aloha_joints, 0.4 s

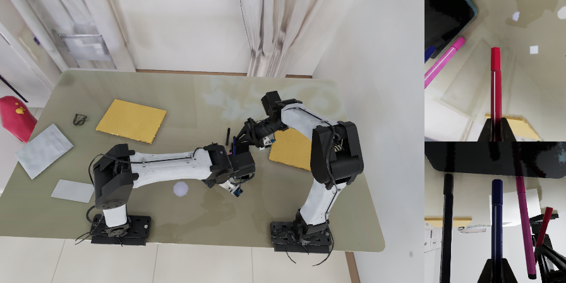R joints 16 108 73 -51 -52 100, 298 -85 113, -17 77 -61, -98 -16 7, 10. L joints -70 106 82 -64 -28 60, 191 7 115, 46 13 -88, -70 66 -27, 10. Camera -127 -1 869, 49 1 -87, 4 -100 1
[-1.229, 1.845, 1.431, -1.117, -0.493, 1.040, 0.11, 0.276, 1.879, 1.273, -0.892, -0.905, 1.751, 0.11]

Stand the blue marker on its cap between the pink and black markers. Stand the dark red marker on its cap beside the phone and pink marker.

[-1.364, 2.044, 1.702, -1.362, -0.713, 1.129, 0.00, 0.306, 1.855, 1.198, -0.689, -0.966, 1.836, 0.00]
